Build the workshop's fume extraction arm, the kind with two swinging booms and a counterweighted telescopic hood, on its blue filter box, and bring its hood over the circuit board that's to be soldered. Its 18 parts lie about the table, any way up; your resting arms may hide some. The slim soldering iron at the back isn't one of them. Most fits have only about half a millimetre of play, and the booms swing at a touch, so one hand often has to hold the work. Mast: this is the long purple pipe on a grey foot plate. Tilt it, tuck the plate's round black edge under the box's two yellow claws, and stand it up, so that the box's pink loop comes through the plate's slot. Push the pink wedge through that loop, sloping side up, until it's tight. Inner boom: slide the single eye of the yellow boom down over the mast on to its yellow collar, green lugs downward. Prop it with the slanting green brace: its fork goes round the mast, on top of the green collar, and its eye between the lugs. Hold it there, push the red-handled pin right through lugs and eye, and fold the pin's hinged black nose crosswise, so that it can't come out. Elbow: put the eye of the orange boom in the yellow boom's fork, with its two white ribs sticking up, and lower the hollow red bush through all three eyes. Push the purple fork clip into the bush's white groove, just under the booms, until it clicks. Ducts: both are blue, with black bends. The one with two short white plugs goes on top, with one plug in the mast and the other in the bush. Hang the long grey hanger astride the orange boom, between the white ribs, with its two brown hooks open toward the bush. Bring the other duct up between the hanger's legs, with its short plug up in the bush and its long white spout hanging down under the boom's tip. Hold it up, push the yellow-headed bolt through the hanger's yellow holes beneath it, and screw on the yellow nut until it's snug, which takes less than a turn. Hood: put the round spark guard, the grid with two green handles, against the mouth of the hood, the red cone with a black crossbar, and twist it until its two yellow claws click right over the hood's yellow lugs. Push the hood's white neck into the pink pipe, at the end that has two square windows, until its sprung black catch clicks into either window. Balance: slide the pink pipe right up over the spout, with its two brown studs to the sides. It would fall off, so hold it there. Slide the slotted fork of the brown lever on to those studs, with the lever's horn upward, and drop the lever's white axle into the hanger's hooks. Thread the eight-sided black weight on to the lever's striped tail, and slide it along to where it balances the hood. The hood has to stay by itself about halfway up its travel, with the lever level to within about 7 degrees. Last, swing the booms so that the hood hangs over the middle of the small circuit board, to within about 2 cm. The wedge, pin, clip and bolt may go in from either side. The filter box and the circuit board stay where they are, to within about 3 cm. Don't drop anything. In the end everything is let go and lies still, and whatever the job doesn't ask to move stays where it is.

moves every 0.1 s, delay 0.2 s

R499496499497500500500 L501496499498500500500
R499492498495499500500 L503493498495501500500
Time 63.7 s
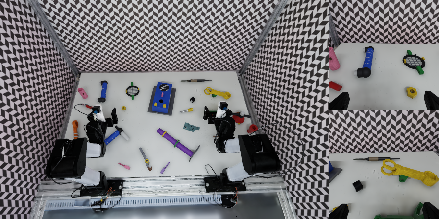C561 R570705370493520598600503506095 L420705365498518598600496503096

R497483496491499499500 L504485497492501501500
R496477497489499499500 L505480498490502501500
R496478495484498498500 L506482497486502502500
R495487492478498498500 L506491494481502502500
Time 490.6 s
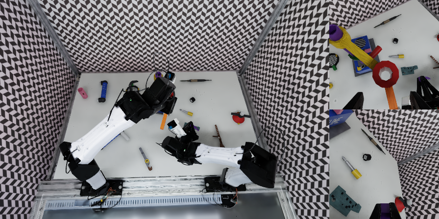C561 R534697340529522593558419501011 L503652347534570563589499454060

R500499507509505534490
R500499507509504534490
R500499508509504534490
R499499508509504534490
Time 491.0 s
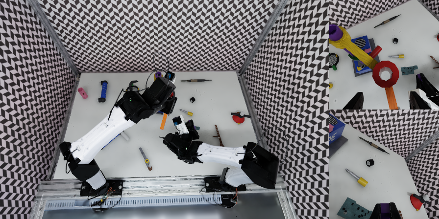C561 R534696342529524593580441490011 L503652347534570563589499454060

R498498508510504534490
R497497508510503534490
R498496508510503533490
R498494509510503534490
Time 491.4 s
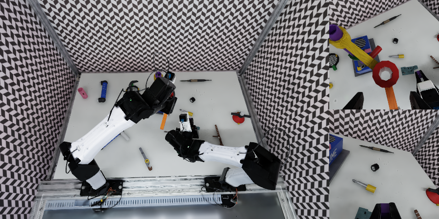C561 R534696345527525593592466482011 L503652347534570563589499454060

R497493509510502534490
R497493509510502534490
R496492509511502534490
R496491509511501534490
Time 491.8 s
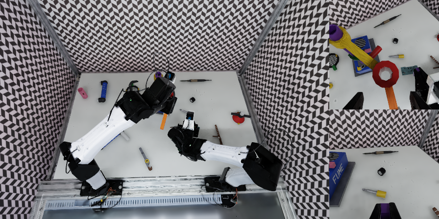C561 R534695348525525593597493476011 L503652347534570563589499454060

R496490509511501533490
R496489509511501533490
R495487509511500534490
R495487509512500534490
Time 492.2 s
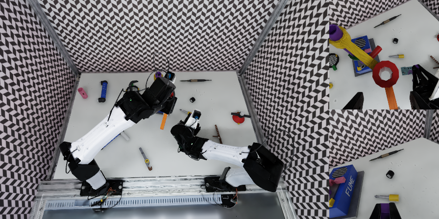C561 R534693350522524594594522472011 L503652347534570563589499454060

R496486509512499534490
R495485509512499533490
R495483508512498533490
R495481508512498533490
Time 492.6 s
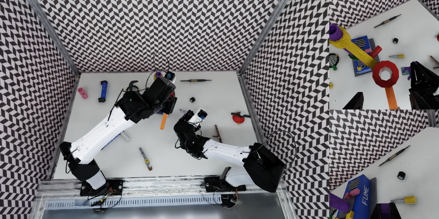C561 R533690353519522596583549472011 L503652347534570563589499454060

R496480508513497533490
R496480508513497533490
R496479507513496532490
R495477507513496532490
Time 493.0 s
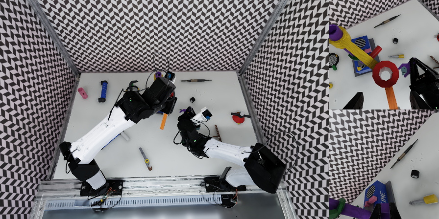C561 R533687356515519597568570476011 L503652347534570563589499454060

R496476506513495532490
R496475506514495532490
R497474505514494531490
R497476504513494528490
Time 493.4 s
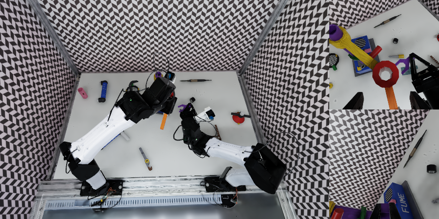C561 R532682359511513599543589483011 L503652347534570563589499454060

R497478502511494524490
R497482500509495517490
R497483499508495515490
R498484499508495514490
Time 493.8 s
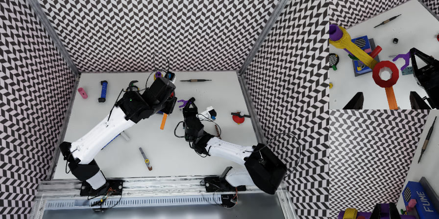C561 R532677361508508599523597490011 L503652347534570563589499454060

R499483500509495515490
R499482500509494515490
R499483499508494514490
R498487498507495510490
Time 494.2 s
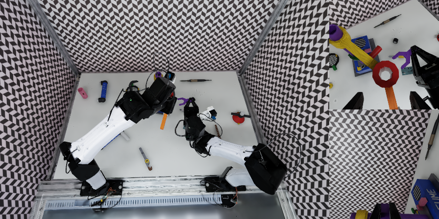C561 R532674362506504600510599495011 L503652347534570563589499454060

R498489497505495507490
R498491497504496505490
R498493497504496504490
R498493497504496503490
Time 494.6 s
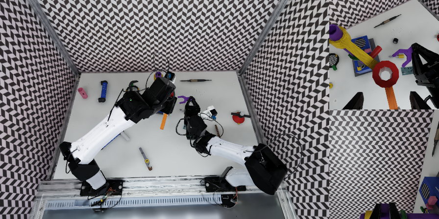C561 R532672363505502600503600498011 L503652347534570563589499454060

R498493497504496503490
R499494497503497502490
R499494498502498501490
R500496499
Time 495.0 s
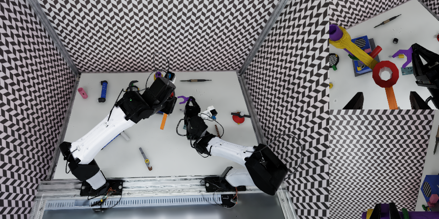C561 R532672362503500600500600500011 L503652347534570563589499454060

hold
hold
R500502500
R500502500
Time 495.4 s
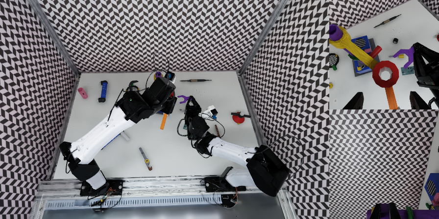C561 R532670362501498600499600502011 L503652347534570563589499454060

hold
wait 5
L503507506
L505512511
L508515515
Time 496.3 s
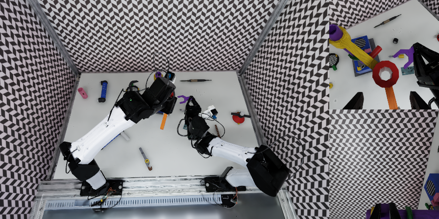C561 R532670362501498600499600502011 L503652347534570563589499454060

L508511514
L508507514
L507504512
L507504511
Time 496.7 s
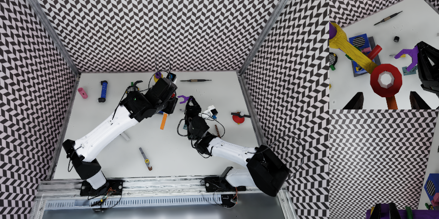C561 R532670362501498600499600502011 L504657349532572562589500454060

L506506511
L506505509
L506504509
L506504509
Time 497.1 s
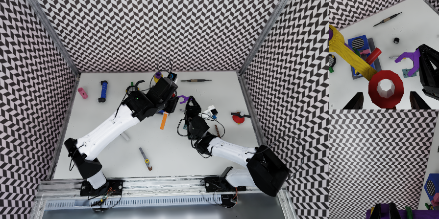C561 R532670362501498600499600502011 L505658352533571562588499453060

L505504509
L504503508
L503502506
L502500505
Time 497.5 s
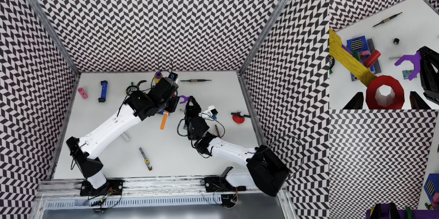C561 R532670362501499600500600501011 L506660353533571562588499453060

L502500505
L502499505
L502499505
L501500504
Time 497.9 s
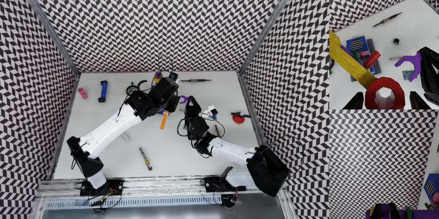C561 R532670362501499600500600501011 L507660353533571562588499453060

L501499502
hold
hold
L500500500499500500460
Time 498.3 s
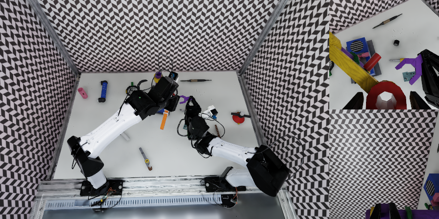C561 R532670362501499600500600501011 L507660354534570563588499453060

L500500500499500500460
L500500500499500500460
L500500500499500500460
L500500500499500500460
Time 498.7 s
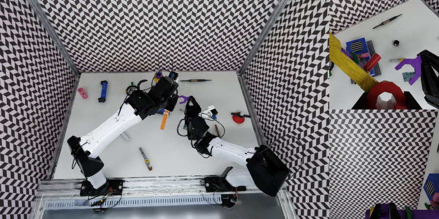C561 R532671362501499600500600501011 L507660355534570563588499453045

hold
hold
hold
hold
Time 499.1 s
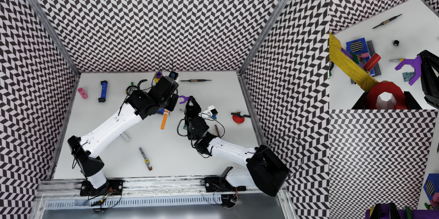C561 R532671362501499600500600501011 L507660355534570562588499453045

R496499499
R493499498
R492498498500499500490
R491496498
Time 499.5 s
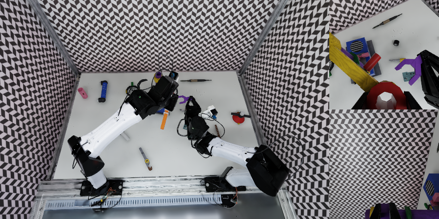C561 R532671362501499600500600501011 L507660355534571562588499453045

R491494498
R490493498
R492491499
R495489500502501502490
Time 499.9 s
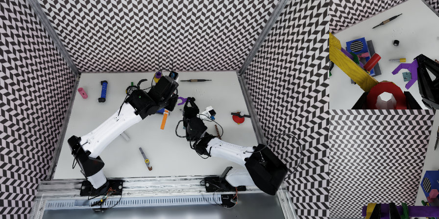C561 R529673361499500600501600500011 L507660355534571562588499453045

R498488501503501502490
R498489501502501502490
R498489501502501502490
R498489501503501502490
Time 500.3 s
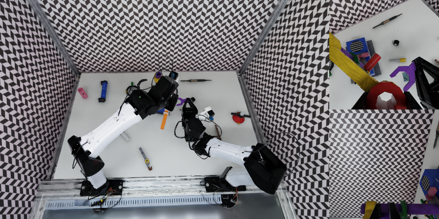C561 R528673360499501600502600499011 L507660355534571562588499453045

R498490501
R499494501
R499495500
R500496500
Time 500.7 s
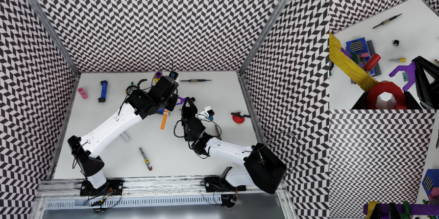C561 R528671361500500600501600500011 L507660355534571562588499453045

R500497500
hold
hold
hold
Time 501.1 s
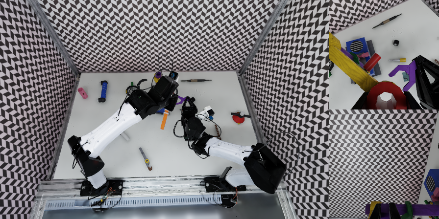C561 R528670361500498600500600502011 L507660355534571562588499453045

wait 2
R496500499
R493500499
R490500498
R490500497
R493499498
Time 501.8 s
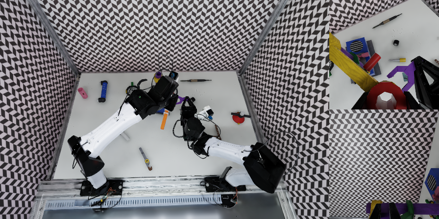C561 R526670360500498600500600502011 L507660355534571562588499453045

R495497498499500500490
R498496499
R498497499
hold
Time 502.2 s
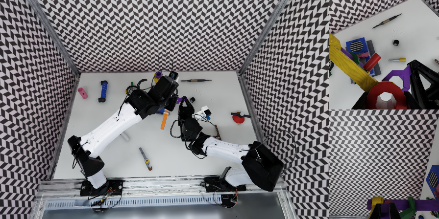C561 R523669360500498600499600502011 L507660355534571562588499453045

hold
R500500498
R499499498
R498499498
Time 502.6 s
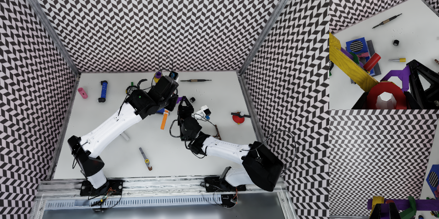C561 R523669360500498600500600502011 L507660355534571562588499453045

R498499498
R498499498
R497500498
R497500499
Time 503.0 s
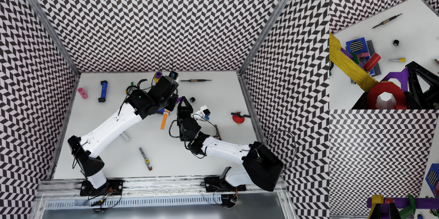C561 R522669360499499600501600501011 L507660355534571562588499453045

R496500499
R496500500
R497499500
R497499501
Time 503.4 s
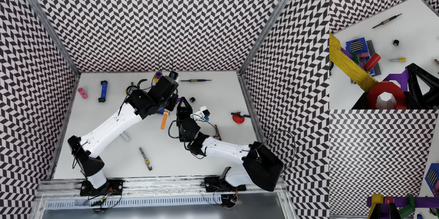C561 R522669359500499600501600501011 L507660355534571562588499453045

R497500501
R497500501
R497499501
R497499501
R497499501
hold
